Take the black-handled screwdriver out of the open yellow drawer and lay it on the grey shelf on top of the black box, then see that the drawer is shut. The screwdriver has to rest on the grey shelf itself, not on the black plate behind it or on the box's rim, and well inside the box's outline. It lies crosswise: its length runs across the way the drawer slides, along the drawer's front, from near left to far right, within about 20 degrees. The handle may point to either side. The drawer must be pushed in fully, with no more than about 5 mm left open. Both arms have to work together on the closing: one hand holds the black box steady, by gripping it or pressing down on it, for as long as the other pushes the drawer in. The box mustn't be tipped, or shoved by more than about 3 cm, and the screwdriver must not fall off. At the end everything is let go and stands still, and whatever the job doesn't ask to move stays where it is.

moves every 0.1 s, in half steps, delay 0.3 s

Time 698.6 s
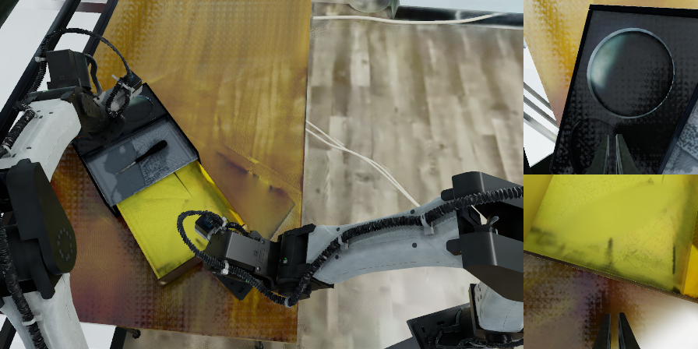C560 R476676305454581535562501579007 L412664379493583556574542448007

R476506560 L494570459476490499500
R475508567497502495500 L494570459476490499500
R473508570497500495500 L494570459476490499500
R472508572495500493500 L492570461478490498500
R472508572495500493500 L492570461478490498500
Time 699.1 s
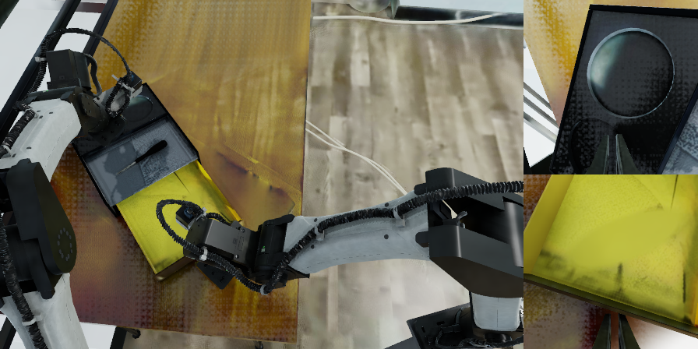C560 R467675312452580537561500579007 L412664379493583556574542448007

R472510572495500493500 L492570461477490500500
R473510570495500493500 L492570461476490499500
R473510570495498493500 L492570461476490499500
R474510569495498493500 L492570461477490500500
R474510569495498493500 L492568461477490500500
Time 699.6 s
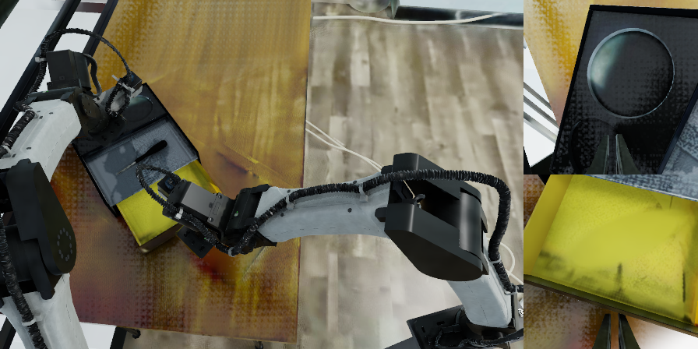C560 R457675326452580537561500579007 L412664379492582556574542448007

R475510564494498495500 L492570461476490499500
R478510561494498495500 L492570461476490499500
R485510552494498495500 L492570461476490499500
R490512545492500494500 L492568461477490500500
R498512532492500494500 L492570461477490500500
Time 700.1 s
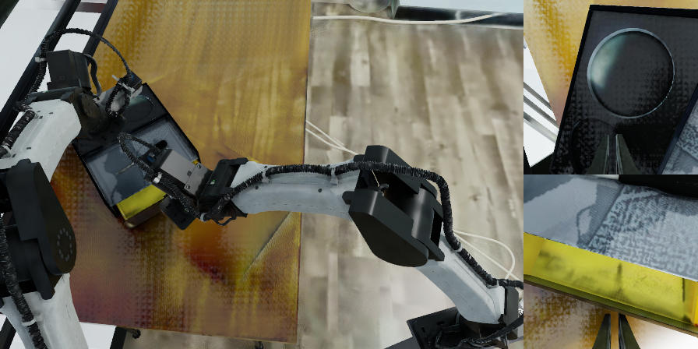C560 R448675339452580538561499579007 L412664379492582556574542448007

R504512524494500495500 L492570461476490499500
R510512516494500495500 L492570461476490499500
R510512516494500498500 L492570461476490499500
R510512516 L492568461476490499500
R510512516 L492568461477490500500
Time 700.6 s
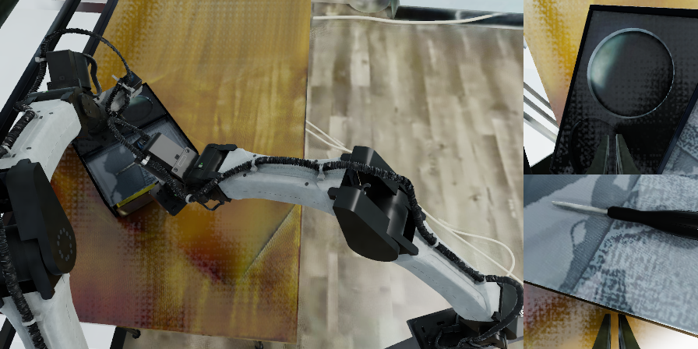C560 R445675343454581537561499579007 L412664379492582556574542448007

R509512517 L492570461476490499500
R510512516 L492570461476490499500
R509510515 L492568461476490499500
R509510515 L492570461476490499500
R507508513 L492570461476490499500
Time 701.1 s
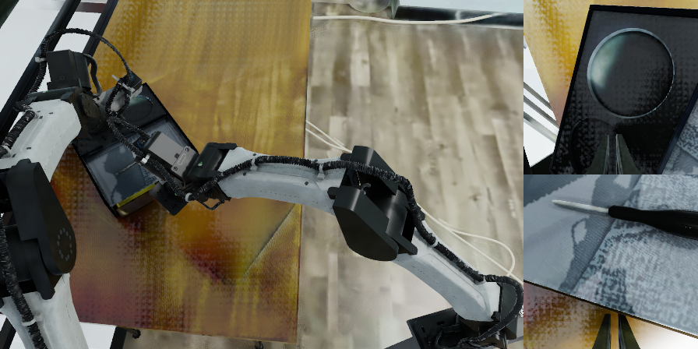C560 R445675343453581535560500580007 L412664379492582556574542448007

R506504512 L492570461476490499500
R503500510 L492570461476490499500
R501496508 L492570461476490499500
R501496508 L492570461476490499500
R501496508 L492568461476490499500
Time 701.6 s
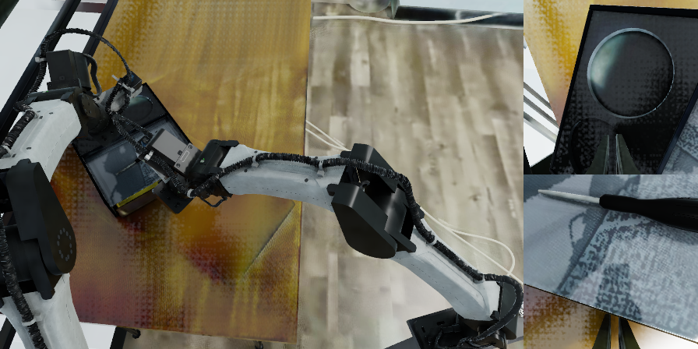C560 R446677344454582533560502580007 L412664379492582556574542448007

R499496507 L492568461476490499500
R499496507 L492570461476490499500
R499496507 L492570461476490499500
R499496507 L492570461476490499500
R499496507 L492570461476490499500
R499496507 L492568461476490499500
R499496507 L492570461476490499500
R504482501 L492570461476490499500
R509470495 L492570461476490499500
R530446478 L493560464476490499500
R550422463 L493550464476490499500
R571400441 L493526467476490499500
R569370422500496510500 L495502471476490499500
R569366412499494514540 L495478474480490500540
R574384405496494515540 L496454479484490500540
R578414396494492511540 L498436480492490501540
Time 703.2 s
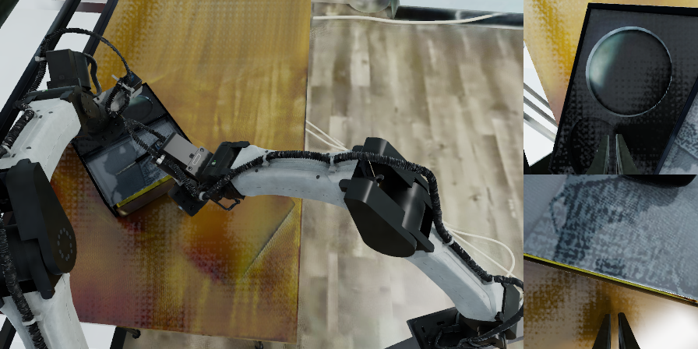C560 R458673342461584537563495577007 L412664377493585552574539446007

R582436392491492508540 L499426482493490502540
R576448397491490508538 L503422474496490502538
R568450406491492508518 L503412470500492503518
R548456419493492509500 L504418460502492504505
R535464429493492509500 L504410455506492505500
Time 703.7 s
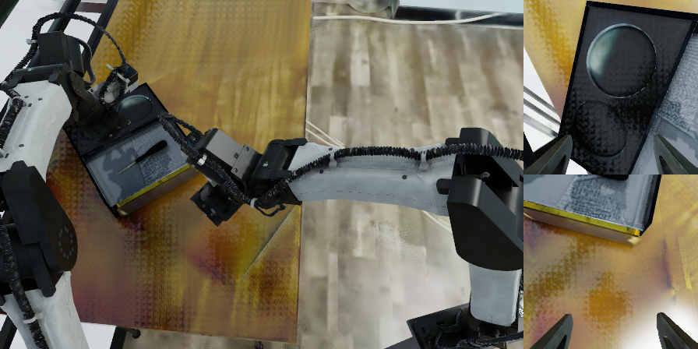C560 R476659332459582539564495577090 L413656374494589546575534444089

R520474439492490507500 L504414462509492505500
R512480446491490505500 L503434467509492505500
R507482449491490505500 L499458479506492505500
R505482448491490505500 L498472486505492504500
R505482448491490505500 L495470496506492505500
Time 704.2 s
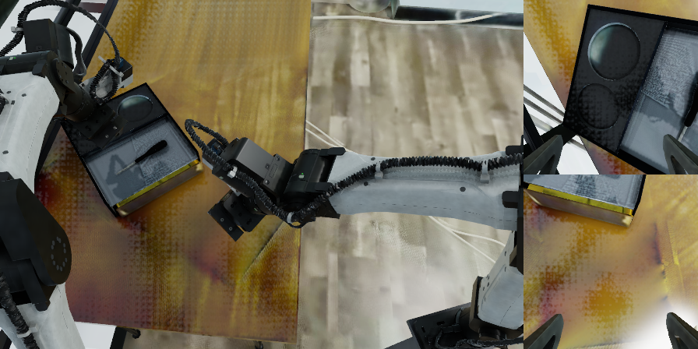C560 R482655328458581540564495576094 L414647368494589545576534444093

R505482448491490505500 L495466496506492505500
R504482455491492505500 L497466498506492505500
R503486467492494504500 L495466496506492505500
R505496481493496499500 L497466498508494503500
R507508488495498496500 L500470500506496502500
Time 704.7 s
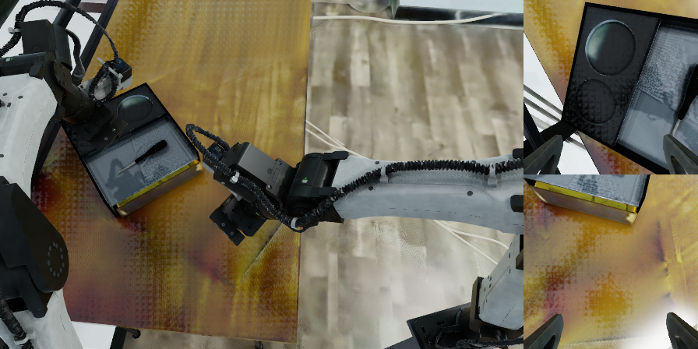C560 R482653324455581539563497578094 L414648366493590544576533444093

R509514492497498495500 L503482500
R507510495 L502496501
R504504498 L502502501
hold
L500502503
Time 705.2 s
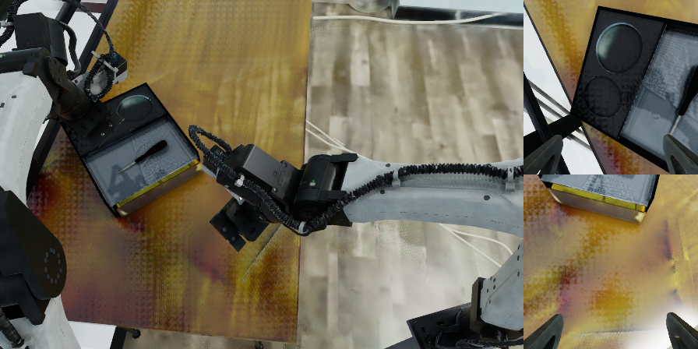C560 R483653322454581536561500579094 L413644366490588546577536447093

L499502504
L499502504
L499502504
L499500504
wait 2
L500504503
L502506501
L500508500
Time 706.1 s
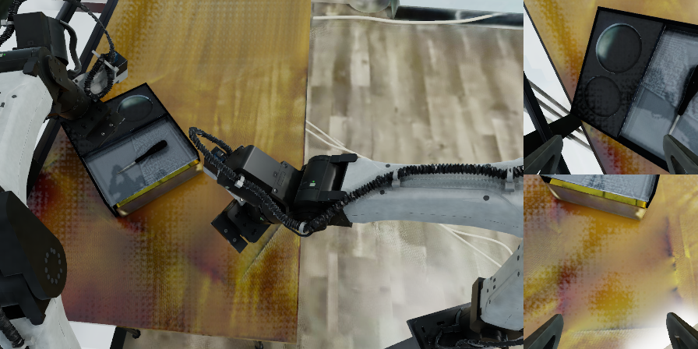C560 R483653321455582535561500579094 L413643366490588546577536447093

L500508500
L500508500
L500508500
L500506500
L500508500
L500506500
L500506500
L500506500
L500506500
L500506500
L500504500
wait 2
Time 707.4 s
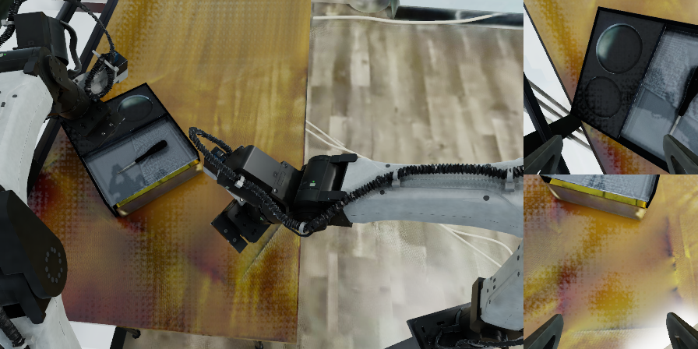C560 R483653321455582535561500579094 L413643366490588546577536447093

done
